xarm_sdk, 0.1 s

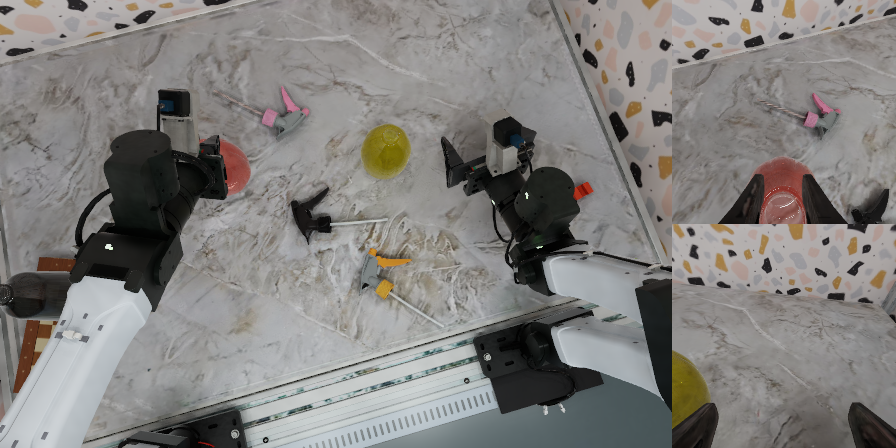R 357 -286 96, 96 8 -27, 10 -99 6, 92. L 426 122 173, 73 -29 -62, -36 -93 1, 27. Camera 155 0 764, 17 -4 -98, -27 -96 0
right.set_servo_cartesian([357.0, -286.1, 96.2, 166.4, -74.1, 18.9])
right.set_gripper_position(850)
left.set_servo_cartesian([425.6, 122.3, 173.2, 178.8, -51.7, -20.4])
left.set_gripper_position(246)

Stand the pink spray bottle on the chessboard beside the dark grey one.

right.set_servo_cartesian([357.0, -286.1, 96.2, 166.5, -74.1, 18.8])
left.set_servo_cartesian([384.0, 150.3, 188.8, 180.0, -51.3, -13.9])
left.set_gripper_position(177)
